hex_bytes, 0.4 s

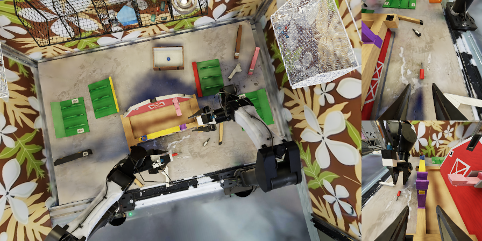R 50 742 46, -92 29 -27, -28 -1 96, 50. L -63 815 -99, 75 64 16, 24 -4 -97, 41. Camera 867, 0 100 8, 100 0 0

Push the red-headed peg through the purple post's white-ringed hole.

8027FC7FE8067F87FD76D8008008008008008008D8
